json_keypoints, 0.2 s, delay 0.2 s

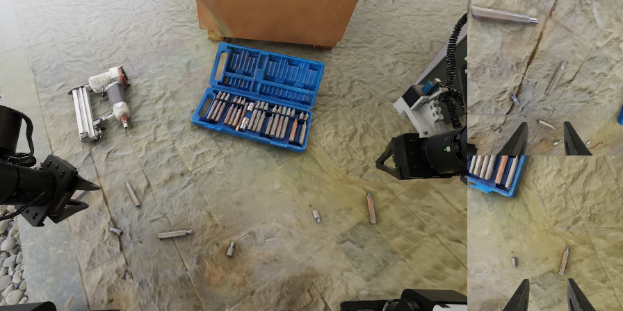R 252 -301 164, 34 11 -93, 5 -99 -10, 37. L 228 274 108, 22 -27 -94, 79 -52 33, 36. Camera 54 -5 549, 50 -2 -87, -3 -100 0
{"right": {"points": [211.5, -314.5, 276.3, 250.8, -272.8, 167.0, 253.5, -329.7, 161.3]}, "left": {"points": [201.6, 305.6, 220.9, 250.3, 258.9, 117.8, 206.2, 288.2, 99.0]}}

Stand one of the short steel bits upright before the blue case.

{"right": {"points": [212.6, -214.0, 199.1, 238.8, -171.4, 86.4, 246.0, -227.3, 81.1]}, "left": {"points": [201.1, 295.0, 161.8, 235.5, 244.0, 55.0, 185.3, 265.3, 43.3]}}
